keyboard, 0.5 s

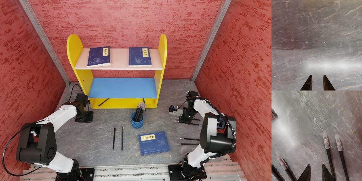R 301 783 419, -15 99 9, 41 -2 91, 19. L -320 780 424, -1 97 23, 100 0 3, 19. Camera 855, 0 75 66, 100 0 0

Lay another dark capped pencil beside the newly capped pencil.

R> d45 f14 w29 k1 q8
